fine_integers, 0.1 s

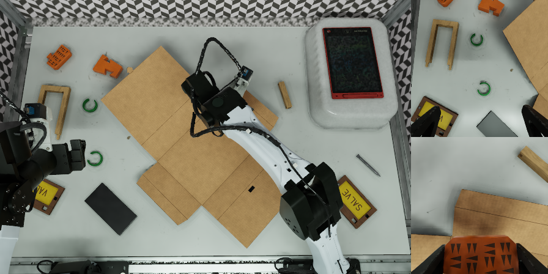R 446 -76 66, 43 -30 -85, -54 -84 2, 76. L 307 327 188, 54 2 -84, 4 -100 0, 92. Camera 155 7 851, 25 -1 -97, -1 -100 1
44571,-7615,6599,27506,-7985,7708,7628,30684,32690,18833,-30016,-581,-8835,9160

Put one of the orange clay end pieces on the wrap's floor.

41047,-7056,7686,26314,-9279,8570,6080,30684,32690,18816,-30013,-586,-8842,9160
